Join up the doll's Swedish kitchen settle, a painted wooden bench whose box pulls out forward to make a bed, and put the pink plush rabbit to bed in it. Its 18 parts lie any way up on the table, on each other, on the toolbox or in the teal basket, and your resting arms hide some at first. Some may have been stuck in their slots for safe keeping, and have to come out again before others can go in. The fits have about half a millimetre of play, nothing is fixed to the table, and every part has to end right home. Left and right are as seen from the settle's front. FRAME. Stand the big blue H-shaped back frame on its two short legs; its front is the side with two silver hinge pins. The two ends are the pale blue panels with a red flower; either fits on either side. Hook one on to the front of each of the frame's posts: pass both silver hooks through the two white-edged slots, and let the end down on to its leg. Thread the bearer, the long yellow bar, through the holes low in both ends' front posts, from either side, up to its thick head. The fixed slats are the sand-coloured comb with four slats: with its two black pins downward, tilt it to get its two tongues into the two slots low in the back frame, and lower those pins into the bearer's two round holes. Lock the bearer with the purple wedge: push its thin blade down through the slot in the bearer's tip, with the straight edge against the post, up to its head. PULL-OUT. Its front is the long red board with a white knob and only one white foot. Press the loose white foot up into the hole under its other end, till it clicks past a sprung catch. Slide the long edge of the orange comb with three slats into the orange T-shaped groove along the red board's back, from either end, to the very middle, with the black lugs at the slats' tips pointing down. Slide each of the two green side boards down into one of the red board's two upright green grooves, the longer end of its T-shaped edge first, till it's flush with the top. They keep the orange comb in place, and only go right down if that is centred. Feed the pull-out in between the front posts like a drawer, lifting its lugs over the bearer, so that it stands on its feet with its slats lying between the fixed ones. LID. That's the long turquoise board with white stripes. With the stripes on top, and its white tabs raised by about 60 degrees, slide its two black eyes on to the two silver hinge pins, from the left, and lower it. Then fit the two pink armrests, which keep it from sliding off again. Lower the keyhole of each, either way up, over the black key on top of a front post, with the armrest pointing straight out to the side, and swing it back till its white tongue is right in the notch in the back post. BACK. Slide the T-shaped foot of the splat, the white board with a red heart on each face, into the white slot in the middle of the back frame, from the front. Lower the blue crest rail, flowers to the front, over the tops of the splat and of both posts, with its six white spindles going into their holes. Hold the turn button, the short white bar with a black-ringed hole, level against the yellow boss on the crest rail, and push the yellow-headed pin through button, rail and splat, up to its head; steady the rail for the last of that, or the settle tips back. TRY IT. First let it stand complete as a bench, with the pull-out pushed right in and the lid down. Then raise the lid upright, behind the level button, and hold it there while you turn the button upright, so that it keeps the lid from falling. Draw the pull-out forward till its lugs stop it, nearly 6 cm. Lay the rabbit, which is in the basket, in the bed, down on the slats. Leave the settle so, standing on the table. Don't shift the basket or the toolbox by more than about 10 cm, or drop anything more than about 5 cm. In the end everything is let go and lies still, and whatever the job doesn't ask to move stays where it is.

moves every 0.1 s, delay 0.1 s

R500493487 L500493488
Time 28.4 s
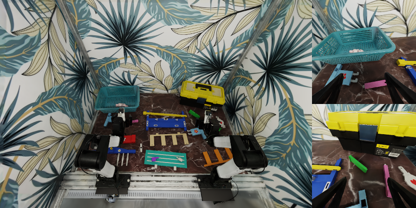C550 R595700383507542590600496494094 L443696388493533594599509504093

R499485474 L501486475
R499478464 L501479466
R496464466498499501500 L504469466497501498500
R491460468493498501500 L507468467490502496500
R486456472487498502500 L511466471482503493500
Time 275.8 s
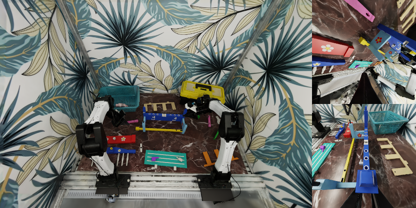C550 R558693388415552506506499600018 L458686361561579497566452558000

L504478503524518484500
L504480504525517484500
L504483504526516484500
L504486504526515484500
L504488504526514484500
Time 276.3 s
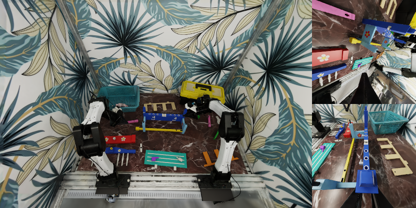C550 R558693388415552506506499600018 L457682361572570501566431530000

L503489505526513484500
L502492506527511485500
L502495507527510485500
L501506510527509485500
L500515515529508485500
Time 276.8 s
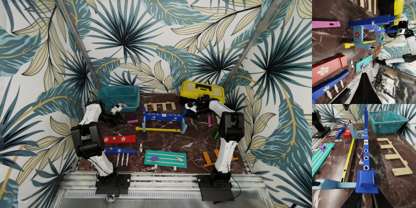C550 R558693388415552506506499600018 L456681361581558507558419500000

L502529518521506487500
L503538520513504490500
L505541521508502492500
L504528517507500493500
L506529516503499495500
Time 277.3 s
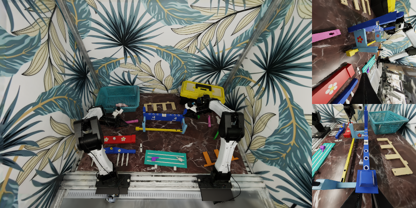C550 R558693388415552506506499600018 L456694364587549508550415485000

L507530516499499495500
L508535515495498495500
L507530512495498495500
L506524511496497496500
L506520510496497497500
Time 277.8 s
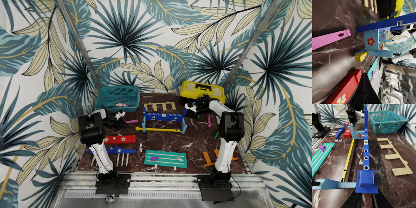C550 R558693388415552506506499600018 L457706367587549506549414488000

L506521508494497497500
L506521506494498497500
L505519505494498498500
L504516505495498498500
L504515505496498498500
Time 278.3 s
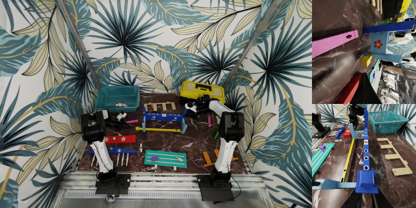C550 R558693388415552506506499600018 L458711369587549505549413493000

L504515505496498498500
L504515504496499498500
L504514504497499499500
L503511503
L502508504
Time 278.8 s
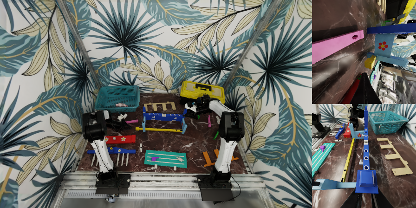C550 R558693388415552506506499600018 L459715369587549504550413497000

L502507503
L503506502
L503506502498499498500
L503506502498500498500
L503505501
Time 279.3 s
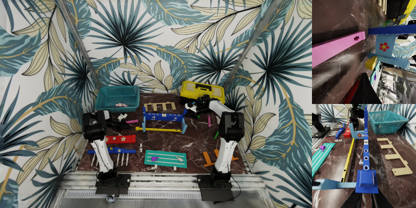C550 R558693388415552506506499600018 L459715369587550505550413497000

L502502502
L501498503
L500497504
L500497503
L501498502
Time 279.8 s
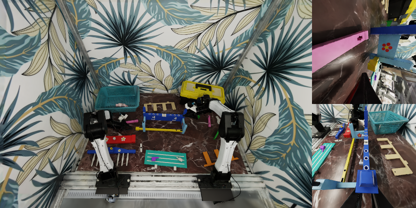C550 R558693388415552506506499600018 L459717370587550503550413498000

hold
hold
hold
hold
hold
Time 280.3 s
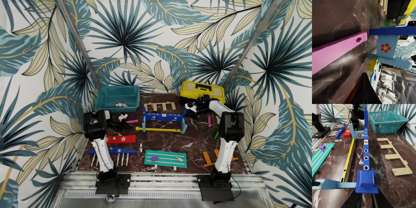C550 R558693388415552506506499600018 L459716370587549504549413498000

L503499499
L506499499500499500500
L508499499
L509499499
L508496501501498501500
L508494502502497501500
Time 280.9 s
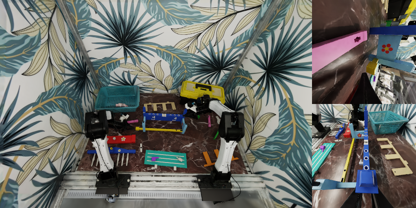C550 R558693388415552506506499600018 L462718370588548503548412500000

L506493502503498501500
L505491503503498501500
L506491504504498501500
L505491502503498501500
L505491502503499501500
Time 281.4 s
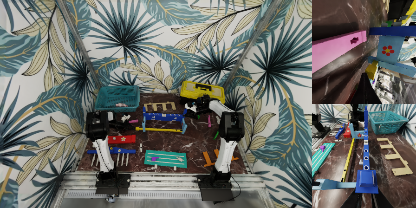C550 R558693388415552506506499600018 L465718369588548504548412502000

L504492503504499501500
L504492502504499501500
L505492501504499501500
L505491501504499501500
L505491502504499501500
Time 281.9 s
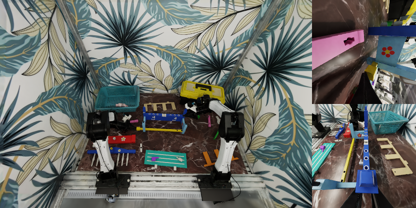C550 R558693388415552506506499600018 L467718369587549504548413502000

L505492502504499501500
L505492502503500501500
L506492502503500501500
L506492502504499501500
L505492502504499501500
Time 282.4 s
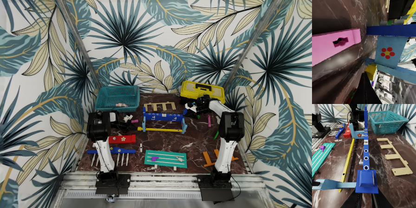C550 R558693388415552506506499600018 L470718369587549504549413502000

L505491502504499501500
L505491503504499501500
L505492502504499501500
L505492502504499500500
L505492502504499500500
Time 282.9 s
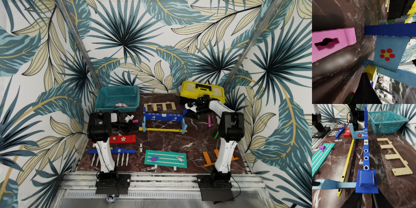C550 R558693388415552506506499600018 L472718369587549504549413503000

L505492502504500500500
L505491502504500501500
L506491502505500501500
L507491502505500501500
L507491502505500501500
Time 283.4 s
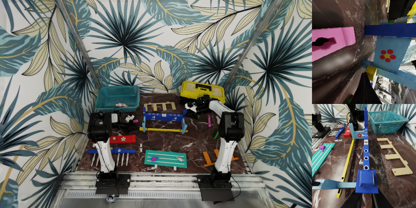C550 R558693388415552506506499600018 L473718369587549505549413504000

L507491502505501501500
L507491502505501500500
L507491501505502500500
L507491501505502500500
L507491501505502500500
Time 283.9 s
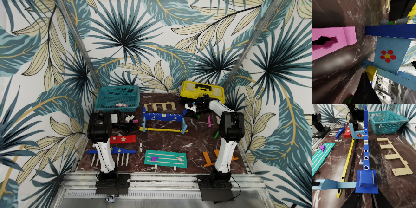C550 R558693388415552506506499600018 L473718369587549505549413505000

L507491501506502500500
L507491501505502500500
L507491501504502499500
L507491501504502499500
L507491501504502499500
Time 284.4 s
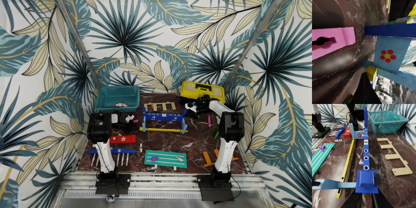C550 R558693388415552506506499600018 L473718369586550506550413504000

L501493501503501499500
L495495501502500500500
L491495501501500500500
L486495501500499500500
L481490501
L477487500
L479478500
L483469498
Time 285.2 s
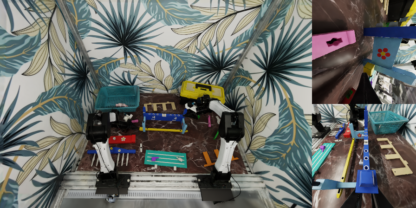C550 R558693388415552506506499600018 L469715370586550506550413504000

L489474497
L491480497
L493489498
L493493499
L493494501
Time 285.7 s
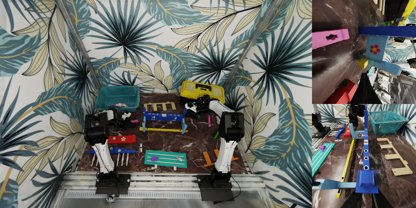C550 R558693388415552506506499600018 L468709369587550504549413505000

L492494502
L493494502
L496495502
L499497501
hold
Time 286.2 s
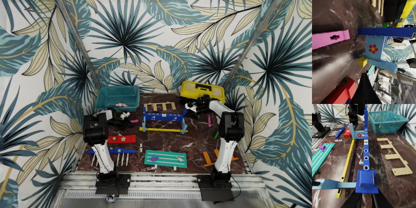C550 R558693388415552506506499600018 L466708369587550506549413504000

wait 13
R501496501501500501490
R501492502501501503490
R501492502
R501492502
R501492502
R501492502
R500495501501500502490
R500498500501500501490
R499501500500500500490
hold
hold
hold
hold
hold
hold
hold
hold
R500501499499500500517
R500501499499500500517
R500501499499500500515
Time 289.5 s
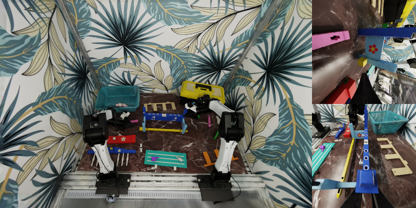C550 R559694388415553506506498600026 L466708370586550506550413504000

R499498497
R498496497
R498496497
R498496498
R498496498
R498496499
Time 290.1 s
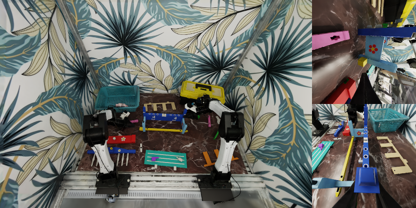C550 R559694388416554506506498600034 L466708370586550506550413504000

R498496499
R499497500
R499498501
R500498501
hold
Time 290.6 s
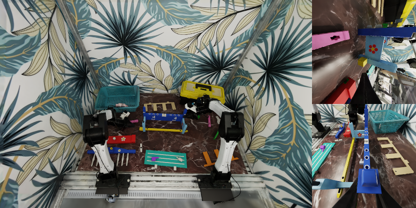C550 R559694388415552506506499600034 L466708370586550506550413504000

hold
R509495502 L498487506505501506540
R518490503 L496474511509502512540
R518490503 L496473511509502511537
R522489501 L495466513511501513513
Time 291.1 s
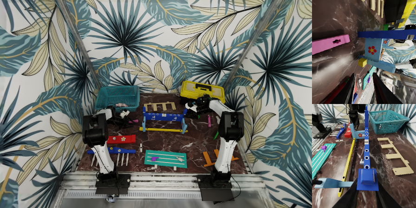C550 R560692388415552505506500600034 L465704372583554509555416499043

R523489497 L494468512510500515506
R518491497 L495476508506500513500
R512494497 L495471512508499514500
R506497497 L493469514509498516500
R503499498 L494475511507498514500
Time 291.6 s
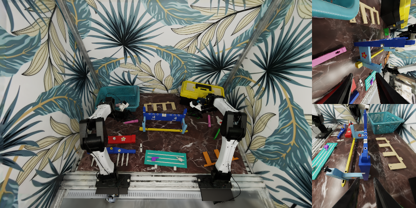C550 R566689388415552506507500600034 L463693378574565517567427488052

R503498500 L494470515509497515500
R503498501 L494469518510496516500
R503498501 L495475515508497514500
R503499501 L495471519510495515500
R503500501 L495470523510494517500
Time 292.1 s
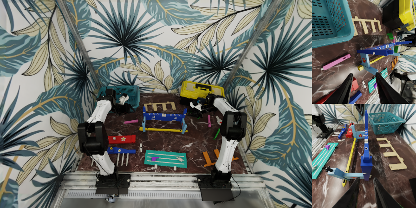C550 R566689388415552505506500600034 L462682385562574526579441481052

R502500501 L496475520509494514500
L498473525511493515500
L498477529511491516500
L498478528510492513500
L502479534511490513500
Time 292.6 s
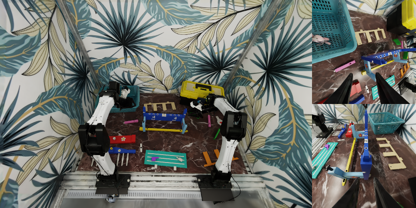C550 R567689388415552505506499600034 L463672393546580539589458480052

L502485539511488514500
L503491537510489512500
L507489540511488512500
L508486542513486511500
L507484540513487510500
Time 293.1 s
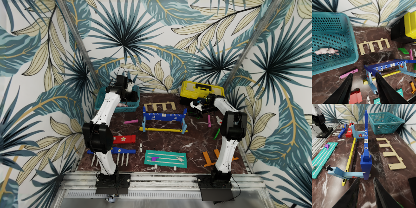C550 R567689388415552505506499600034 L467666403531580551595473484052

L514490540513487509500
L517496541513486509500
L519500541513486508500
L521511537511487507500
L519517534509488505500
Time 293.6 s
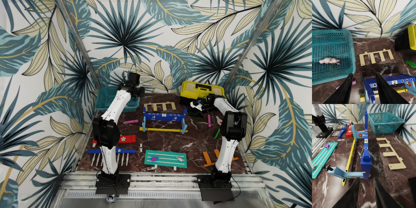C550 R567689388415552505506499600034 L477665415517576563598484492052

L519521532509489504500
L519525529508491504500
L520528525507492503500
L520530522506493503500
L518535519504494503500
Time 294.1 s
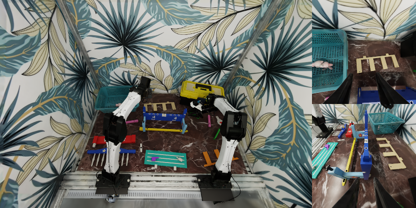C550 R567689388415552505506499600034 L487676421509574566599490498052

L518538516503495503500
L517540514502495503500
L516542512502495503500
L516545510501496504500
L514543509501496503500
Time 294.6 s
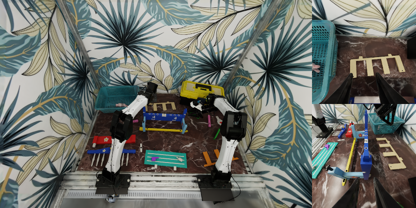C550 R567689388415552505506499600034 L495690424505576565600493501052

L509533507501497503500
L507529506502497503500
L505524506502497502500
L505525505502497502500
L505527504501497503500
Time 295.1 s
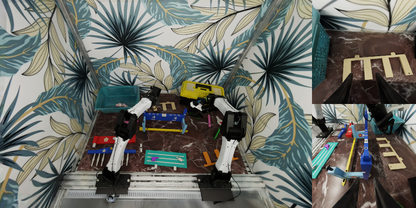C550 R567689388415552505506499600034 L499700425503577564600495502052

L504525503501498503500
L503522503501498503500
L502519503501498502500
L502519503501497502500
L502519503501498502500
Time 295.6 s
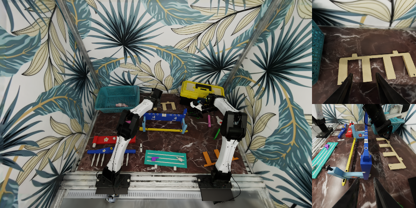C550 R567689388415552505506499600034 L501706425502577563600496502052

L503519503501498502500
L502515503502498502500
L501512503502498502500
L500510504502498502500
L499510503502498502500
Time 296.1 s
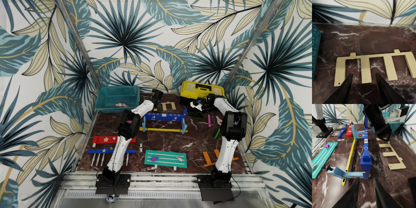C550 R567689388415552505506499600034 L502708425502578563600496502052

L499510503502498502500
L499510503502498502500
L499510502501498502500
L499509500
L499504500
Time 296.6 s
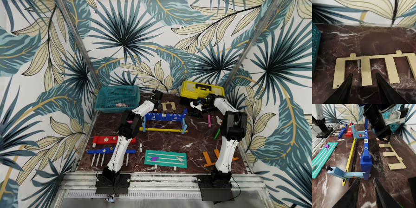C550 R567689388415552505506499600034 L502710426500577564600498503052

hold
L500498501
hold
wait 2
L501508501500498500500
L502515502501497500500
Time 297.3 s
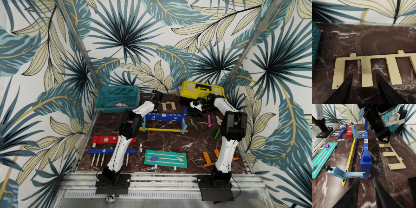C550 R567689388415552505506499600034 L501711426499577564600498504052

L503520502501496500500
L503516501501497500500
L502513501
L501510502
L501511502
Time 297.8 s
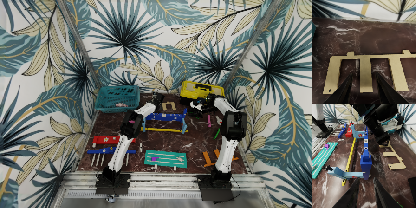C550 R567689388415552505506499600034 L502717426497576564600498507052

L501513501
L501513500
L502512500
L502512500
L502509500
